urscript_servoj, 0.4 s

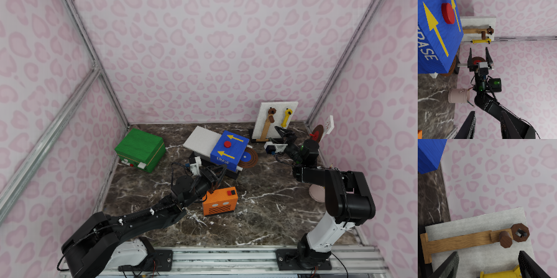R joints -6 101 46 54 -34 -78, 482 -249 202, 87 49 -3, 14 -20 97, 68. L joints -47 72 29 43 2 -89, 267 4 246, 64 -76 0, -1 -1 100, 29. Camera -111 64 887, 64 -1 -77, -1 -100 0
servoj([-0.0970, 1.7675, 0.8031, 0.9397, -0.5988, -1.3534]) # right
rq_move(67) # right
servoj([-0.8275, 1.2544, 0.5032, 0.7530, 0.0417, -1.5448]) # left
rq_move(175) # left

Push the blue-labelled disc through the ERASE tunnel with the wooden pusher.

servoj([-0.0850, 1.7676, 0.8816, 0.8695, -0.5502, -1.5490]) # right
rq_move(66) # right
rq_move(172) # left
